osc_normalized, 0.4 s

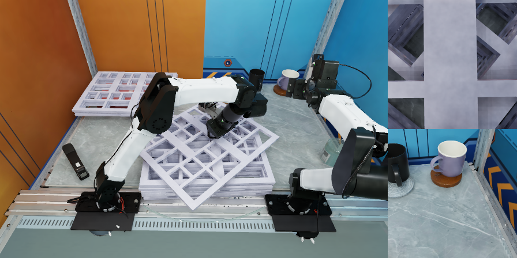R 334 -369 242, 89 -23 -39, -23 -97 4, 93. L 220 -37 112, 35 30 -89, 68 -73 2, 32. Camera -385 33 676, 74 0 -67, 1 -100 1

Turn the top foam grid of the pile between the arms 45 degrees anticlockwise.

[0.000, 0.000, 0.000, 0.000, 0.000, 0.000, -1.00, -0.001, 0.001, -0.013, -0.003, -0.003, -0.004, -0.30]
